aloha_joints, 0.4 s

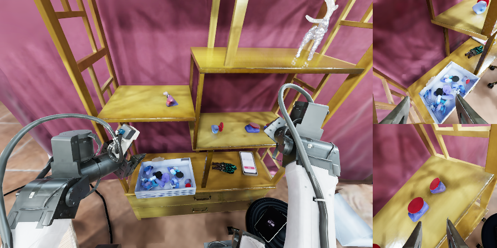R joints -28 61 83 -51 2 29, 273 -365 394, 78 -43 -46, -62 -67 -42, 29. L joints -3 47 66 -48 28 28, 244 131 347, 75 -50 -43, -62 -75 -21, 57. Camera -86 1 724, 77 -8 -63, -8 -100 3
[-0.050, 0.822, 1.151, -0.843, 0.486, 0.491, 0.62, -0.483, 1.060, 1.453, -0.881, 0.029, 0.507, 0.31]

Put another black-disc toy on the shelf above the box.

[-0.149, 1.127, 1.013, -0.776, 0.624, 0.972, 0.63, -0.729, 0.946, 1.404, -1.045, -0.517, -0.180, 0.32]
